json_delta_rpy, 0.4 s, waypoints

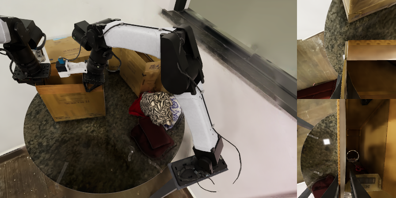R 376 17 215, 2 34 -94, 100 -8 -1, 20. L 436 181 192, 12 -2 -99, -10 -100 1, 3. Camera -65 -1 673, 56 -33 -76, -32 -93 16

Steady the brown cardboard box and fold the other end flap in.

{"right": {"position": {"x": -3.4, "y": 2.3, "z": -6.1}, "rotation": {"roll": -0.5, "pitch": 0.3, "yaw": 0.0}, "grip": 0.15}, "left": {"position": {"x": 0.0, "y": -0.1, "z": 0.1}, "rotation": {"roll": 0.0, "pitch": 0.0, "yaw": -0.1}, "grip": 0.00}}
